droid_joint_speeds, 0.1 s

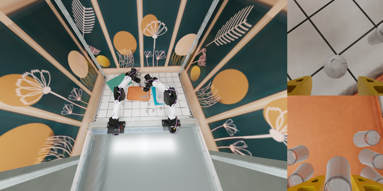R joints 32 118 101 -51 -16 -43, 393 -26 111, 16 41 -90, 96 -26 6, 24. L joints -21 144 137 -51 9 15, 559 61 96, 43 -34 -84, -62 -78 0, 47. Camera -167 -11 946, 49 0 -87, -3 -100 -2

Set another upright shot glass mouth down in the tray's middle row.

[0.00, 0.18, 0.06, -0.05, 0.00, -0.02, 0.88, -0.01, 0.15, 0.05, 0.08, -0.01, -0.01, 0.50]
